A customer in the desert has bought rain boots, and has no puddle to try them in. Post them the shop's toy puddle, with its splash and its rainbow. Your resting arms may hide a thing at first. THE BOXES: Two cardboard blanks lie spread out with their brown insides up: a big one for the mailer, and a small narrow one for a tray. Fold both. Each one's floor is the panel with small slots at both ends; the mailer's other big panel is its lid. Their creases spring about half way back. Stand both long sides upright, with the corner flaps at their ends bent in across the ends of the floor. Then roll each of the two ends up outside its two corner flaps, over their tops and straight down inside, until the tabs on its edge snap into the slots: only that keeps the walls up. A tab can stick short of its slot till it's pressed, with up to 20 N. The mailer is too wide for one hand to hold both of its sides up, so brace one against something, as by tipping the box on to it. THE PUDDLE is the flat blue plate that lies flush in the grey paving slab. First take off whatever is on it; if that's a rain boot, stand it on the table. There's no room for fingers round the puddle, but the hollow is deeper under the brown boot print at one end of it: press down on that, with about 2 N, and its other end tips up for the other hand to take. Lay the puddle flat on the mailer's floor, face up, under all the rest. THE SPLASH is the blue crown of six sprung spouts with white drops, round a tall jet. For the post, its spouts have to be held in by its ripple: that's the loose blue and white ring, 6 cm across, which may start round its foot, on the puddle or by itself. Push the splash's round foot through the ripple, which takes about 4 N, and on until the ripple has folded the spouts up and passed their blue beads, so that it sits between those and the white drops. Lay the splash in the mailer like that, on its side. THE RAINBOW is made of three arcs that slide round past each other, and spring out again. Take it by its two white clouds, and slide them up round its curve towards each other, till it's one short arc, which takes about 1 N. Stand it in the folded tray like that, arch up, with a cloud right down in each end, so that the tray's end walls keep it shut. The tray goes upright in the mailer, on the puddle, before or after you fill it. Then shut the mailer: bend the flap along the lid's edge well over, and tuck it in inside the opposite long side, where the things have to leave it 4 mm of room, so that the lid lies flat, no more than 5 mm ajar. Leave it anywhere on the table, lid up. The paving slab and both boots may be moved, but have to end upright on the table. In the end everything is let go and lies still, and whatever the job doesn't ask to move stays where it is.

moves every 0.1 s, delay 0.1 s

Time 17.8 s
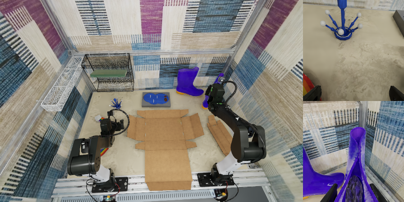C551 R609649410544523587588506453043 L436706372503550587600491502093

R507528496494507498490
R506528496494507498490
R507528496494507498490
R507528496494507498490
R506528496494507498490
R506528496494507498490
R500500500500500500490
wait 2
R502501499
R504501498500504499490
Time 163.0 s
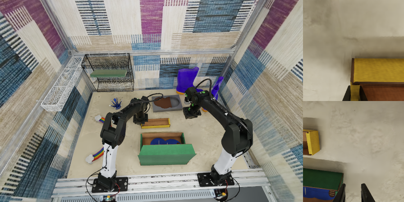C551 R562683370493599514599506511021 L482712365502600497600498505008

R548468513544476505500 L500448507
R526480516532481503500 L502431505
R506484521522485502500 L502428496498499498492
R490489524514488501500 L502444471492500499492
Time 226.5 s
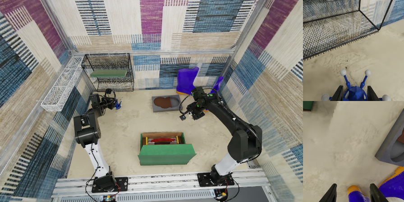C551 R562683366491596527456472585045 L427697414542543580589500453018

L500500500500500500483
L500500500500500500483
L500500500500500500483
L500480502
L499459503
L499460501
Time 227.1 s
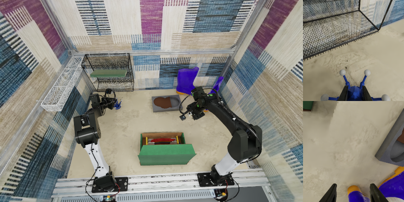C551 R562683366491596527456472585045 L427697414542544579589499453018

L500462500
L500473499503500501490
L500483501
L500487501
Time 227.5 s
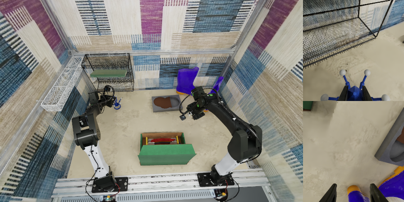C551 R562682366491596527456471585045 L427691414542544579589499453018

L500486502
L499486502
L499485503503500501490
L499486503503500501490
L499485503503500501490
L499486503503500501490
L499485503503500501490
L499485503503500501490
L499486503503500501490
L499485503503500501490
L515468496500504505490
L530450490497508509490
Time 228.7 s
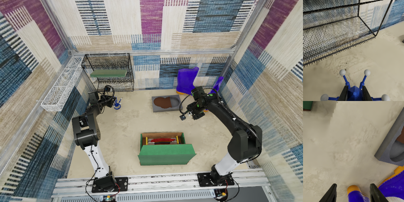C551 R562682366491596527456471585045 L428691413543546578588497453018

L548448483494512513490
L559453477494514517490
L562476470490514518490
L559498466485513519490
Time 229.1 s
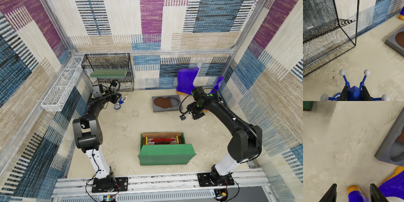C551 R562682366491596527456471585045 L446677408548554569580505440018

L555509466484513520490
L553508466485513521490
L552510467487513521490
L551514469487513521490
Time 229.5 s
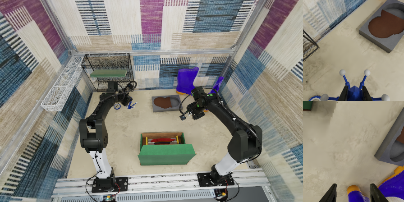C551 R562682366491596527456471585045 L464679400548570553569507428018

L550518469487512521490
L550522470485512521490
L549527470484512521490
L548528469484512521490
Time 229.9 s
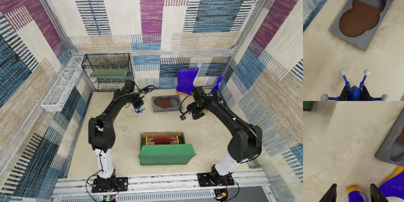C551 R562682366491596527456471585045 L485681391543582537555509417018

L546529467484512521490
L545529466485512522490
L541531467485512521490
L538535467485511521490
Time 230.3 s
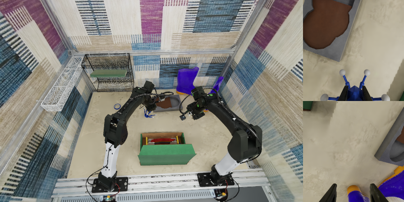C551 R562682366491596527456471585045 L505687383533592520539506408018

L520538473487507518490
L505541479490503515490
L490536484492500511490
L486531491496498508490
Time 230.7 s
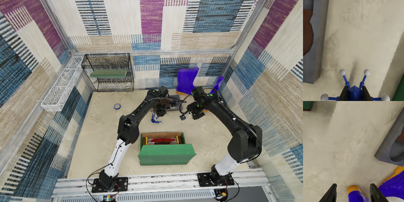C551 R562682366491596527456471585045 L516698375522597506528500404018

L489521497498498505490
L493505501501498503490
L493499503502498503490
L493499503502498503490
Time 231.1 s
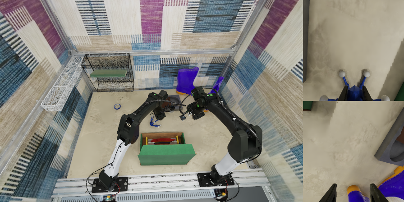C551 R562682366491596527456471585045 L515703374520598504528498404018

L493499503501499503490
L493499503501499503490
L493499503501499503490
L493499503501499503490
L493499503501499503490
L493499503501499503490
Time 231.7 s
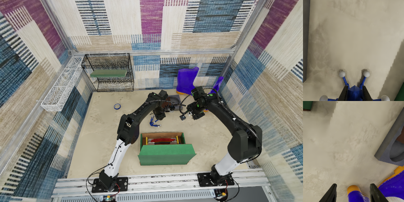C551 R562682366491596527456471585045 L515703374520598504529498404018

L494499502501499502490
L495499501
L497499500
L498499499
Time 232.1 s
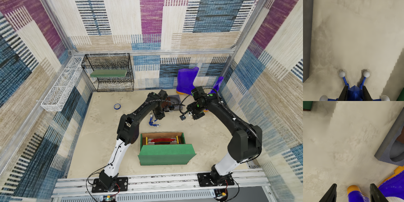C551 R562682366491596527456471585045 L514703375518598505530500404018

L499499498
L499499498
L499499498
L499499498
L499499498
L499499498
L499499498
L499499498
L499499498500500501514
L499499498
L499498498
L500498498500500500490
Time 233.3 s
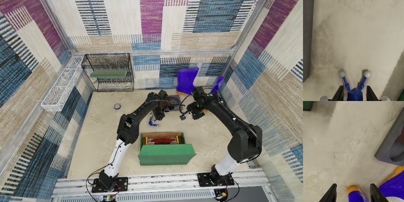C551 R562682366491596527456471585046 L513704375518598505530500405030

L500498498500500500489
L500498498500500500493
L501497499
L501496499
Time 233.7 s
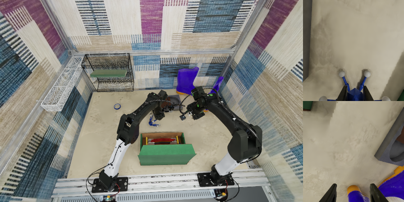C551 R562682366491596527456471585046 L513704375517598505530500405020

L501496499
L501496499500500499520
L501496499500500499520
L501496499500500499511
L501496499
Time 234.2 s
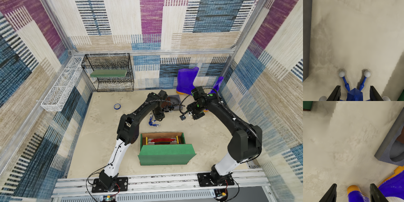C551 R562682366491596527456471585046 L513704375517598505530500405039

L501496499
L501496499
L498476499
L494455498
L475443498501495498507
L456449494501490498507
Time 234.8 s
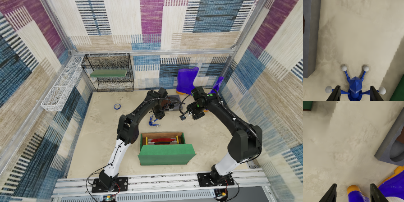C551 R562682366491596527456471585046 L513695376519598508530502405041

L437472490497485499512
L432482495499483498508
L437489506502482496512
L442494514504482495508
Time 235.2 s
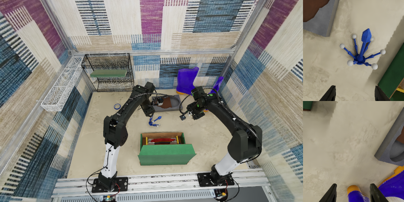C551 R562682366491596527456471585046 L492683372518598510545501410055

R474497503 L446498522505482494512
R448495507 L445500525505483494508
R430498508 L446507529505483494512
R428510506496502499500 L446512532505484494508
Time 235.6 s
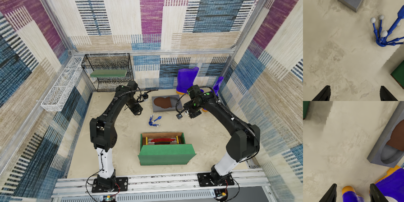C551 R548678368488594531453467582046 L468682378519596519564502424071

R436516505495505498500 L448512537505485494511
R438515506495506497500 L450511541505486495507
R437513506496506497500 L452515545504487495507
R436512505496506497500 L453521548504487495500
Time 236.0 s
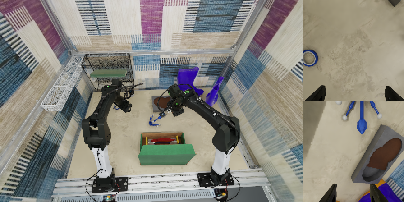C551 R524679371487595530453468582046 L449683387518594528578503437082

R456527503496505496500 L453526547503488495500
R477541502495505495500 L453528547502488495500
R497539499495505495500 L456529548503488495500
R503529501496504496500 L459532546502488495500
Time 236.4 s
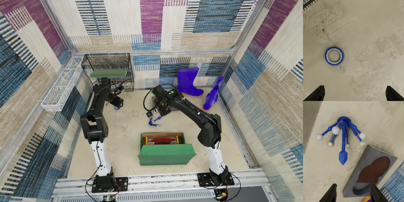C551 R511682371487595529454468583046 L434688399517593533585503448084

R503521501497503497500 L474538532500492495500
R501518501498502497500 L487541522500495496500
R502518501497501497500 L500537511499498497500
R502518501497501497500 L505532511
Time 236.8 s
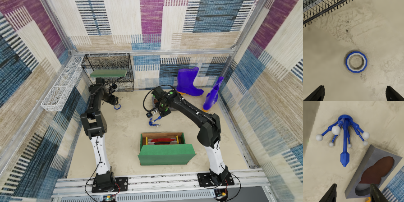C551 R511684372489595529456469584046 L424697407515592536590502456084

R502518501497501497500 L506524510
R502518500497501497500 L506520509
R502518500497501497500 L507521506
R502518500497501497500 L507522504497500497500
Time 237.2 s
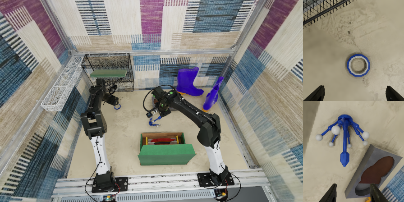C551 R511684372489595529456469584046 L423698409515591538590503457084

R502518500497501497500 L507522504497500498500
R502518500497501497500 L507521504497500498500
R502517500497501497500 L507521504497501498500
R502513500498501498500 L507521504497501498500
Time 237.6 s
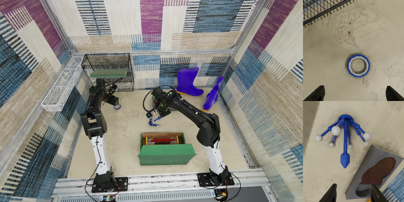C551 R511687372491596528456471585046 L423698409515591538590503458084

R502507500 L507521504497501498500
R501502500 L507520504497501498500
L507520504497501498500
L507519504498501498500
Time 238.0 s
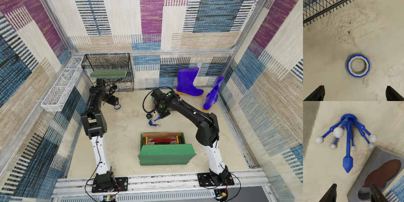C551 R511689372491596527456472585046 L423698409515591538590503458084

L507519504498501498500
L507518504498501498500
L507519504498501498500
L507519504498501498500
L507519504498501498500
L507519504498501498500
R501498500 L507519503497501498500
L506518503497500498500
R500498500 L504513502
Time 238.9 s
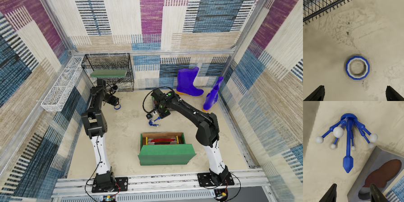C551 R512689372492596527456472585046 L425702409517592536590501457084

R500498500 L502505502
R500498500 L501501502
R500498500 L501501502
R500498500 L501501502
R500498500 L501501502
R500497500 L501501502
R500497500 L501501502
R500498500 L501501502
R500498500 L501501502
R500498500 L501500502
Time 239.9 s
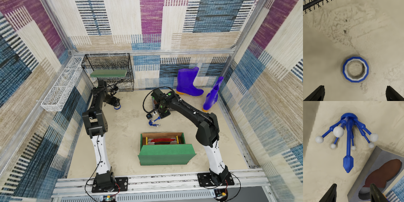C551 R512689372492596527456472585046 L425703409517592536590500457084

R500497500
R499497500
R500497500
R500497500
R500497500
R500497500
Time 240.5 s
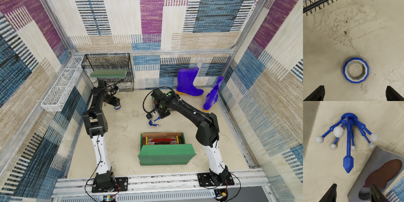C551 R512689372492596527456472585046 L425703410517592536590500457084

R500497500
R500497500
R498505501495504500500 L504513503
R497512501489509499500 L508525506
R496522502489509500500 L509532507
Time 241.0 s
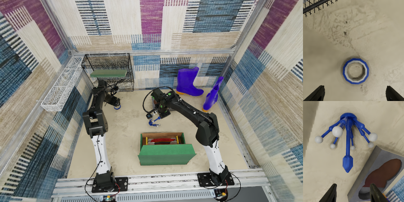C551 R511688374492596527459473587046 L426704411517591537590500457084

R498534497488508499500 L508535505
R502530491490504498500 L503525503
R499525493493502499500 L499520503
R498524495495501500500 L498517503
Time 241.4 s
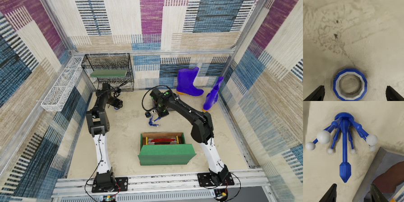C551 R511695374495598520464479591046 L429712412518592535590499457084

R497521496496500500500 L498516502
R496521498497500501500 L499518501
R495519499 L499518501
R496520499497500501500 L499518500
